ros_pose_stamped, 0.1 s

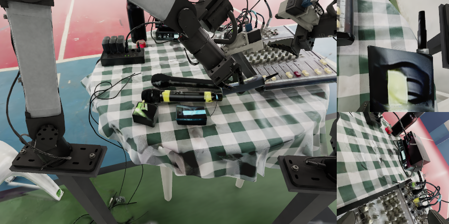R 330 -227 186, 60 73 -33, 67 -23 71, 78. L 188 -119 100, -11 -70 -71, -96 -11 26, 52. Camera -252 0 412, 72 11 -68, 10 -99 -5
right_pose: {position: {x: 0.3304, y: -0.2273, z: 0.1862}, orientation: {x: -0.529, y: -0.622, z: -0.577, w: 0.012}}
right_gripper: {position: 0.0783}
left_pose: {position: {x: 0.1884, y: -0.1188, z: 0.0998}, orientation: {x: 0.722, y: -0.578, z: 0.187, w: 0.333}}
left_gripper: {position: 0.0519}

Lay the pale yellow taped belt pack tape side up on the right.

right_pose: {position: {x: 0.3333, y: -0.2359, z: 0.2012}, orientation: {x: -0.551, y: -0.605, z: -0.574, w: 0.002}}
right_gripper: {position: 0.0786}
left_pose: {position: {x: 0.1798, y: -0.1439, z: 0.0613}, orientation: {x: 0.691, y: -0.655, z: 0.208, w: 0.224}}
left_gripper: {position: 0.0262}
